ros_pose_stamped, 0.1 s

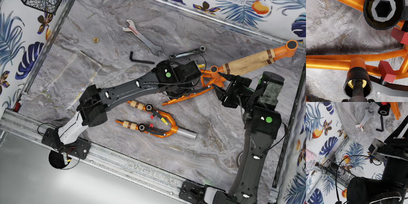R 363 -172 325, 43 71 -56, -84 9 -53, 40. L 355 -76 127, 20 -27 -94, 69 -64 33, 21. Camera 15 -73 1181, 23 8 -97, 35 -94 0
right_pose: {position: {x: 0.3635, y: -0.1723, z: 0.3247}, orientation: {x: -0.669, y: 0.576, z: 0.076, w: 0.464}}
right_gripper: {position: 0.0399}
left_pose: {position: {x: 0.3551, y: -0.0759, z: 0.1266}, orientation: {x: 0.905, y: 0.389, z: 0.037, w: 0.166}}
left_gripper: {position: 0.0208}

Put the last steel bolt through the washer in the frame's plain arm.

right_pose: {position: {x: 0.3632, y: -0.1723, z: 0.3251}, orientation: {x: -0.669, y: 0.576, z: 0.076, w: 0.464}}
right_gripper: {position: 0.0404}
left_pose: {position: {x: 0.3571, y: -0.0785, z: 0.1148}, orientation: {x: 0.904, y: 0.393, z: 0.031, w: 0.165}}
left_gripper: {position: 0.0000}
